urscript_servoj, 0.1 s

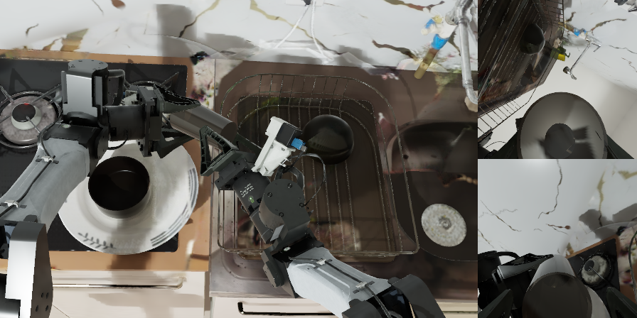R joints 27 90 34 57 -2 49, 398 -19 222, 87 49 3, 34 -56 -76, 91. L joints -6 106 75 -4 64 -85, 437 33 212, 26 -93 -25, 50 -9 86, 58. Camera -14 2 915, 47 -6 -88, -1 -100 7
servoj([0.4735, 1.5749, 0.6018, 0.9994, -0.0338, 0.8614]) # right
rq_move(3) # right
servoj([-0.0997, 1.8546, 1.3039, -0.0644, 1.1233, -1.4818]) # left
rq_move(93) # left

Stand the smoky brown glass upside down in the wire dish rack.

servoj([0.4788, 1.6020, 0.6378, 0.9997, -0.0240, 0.8497]) # right
rq_move(0) # right
rq_move(139) # left
